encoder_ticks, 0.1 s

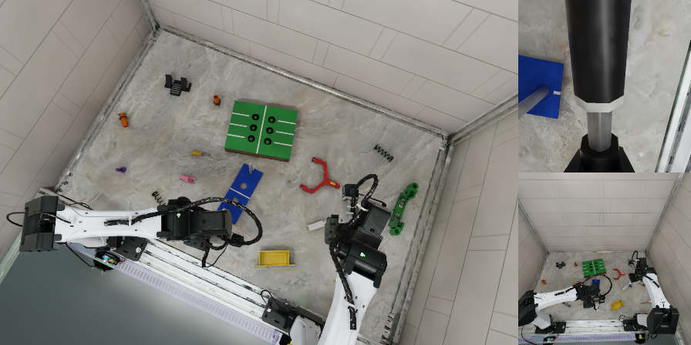R joints -2 73 64 -58 -9 -19, 293 -289 185, 39 13 -91, -33 95 -1, 29. L joints -62 91 65 -54 2 21, 134 25 103, 4 -17 -98, -100 -9 -3, 22. Camera 128 -128 1012, 24 10 -97, 40 -92 0
2025,2883,2782,1393,1944,1828,29,1337,3084,2787,1434,2076,2286,22

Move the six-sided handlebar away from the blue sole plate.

2025,2883,2782,1393,1944,1828,29,1400,3004,2774,1548,2132,2182,0
